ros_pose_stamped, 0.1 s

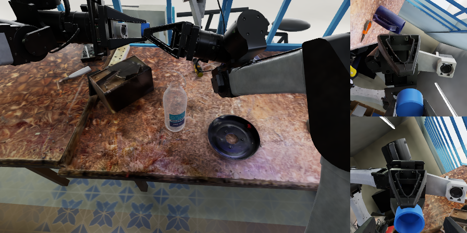R 415 -28 287, 3 98 20, 87 7 -48, 77. L 415 -8 295, 5 -100 -7, 49 -4 87, 29. Camera 59 -77 486, 58 0 -81, 0 -100 0
right_pose: {position: {x: 0.4150, y: -0.0283, z: 0.2868}, orientation: {x: -0.550, y: -0.309, z: -0.404, w: 0.663}}
right_gripper: {position: 0.0767}
left_pose: {position: {x: 0.4148, y: -0.0077, z: 0.2948}, orientation: {x: 0.704, y: 0.203, z: -0.155, w: 0.663}}
left_gripper: {position: 0.0294}

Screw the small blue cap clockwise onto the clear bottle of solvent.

right_pose: {position: {x: 0.4044, y: -0.0705, z: 0.2624}, orientation: {x: -0.562, y: -0.310, z: -0.446, w: 0.624}}
right_gripper: {position: 0.0945}
left_pose: {position: {x: 0.4041, y: -0.0046, z: 0.2855}, orientation: {x: 0.723, y: 0.256, z: -0.142, w: 0.625}}
left_gripper: {position: 0.0189}
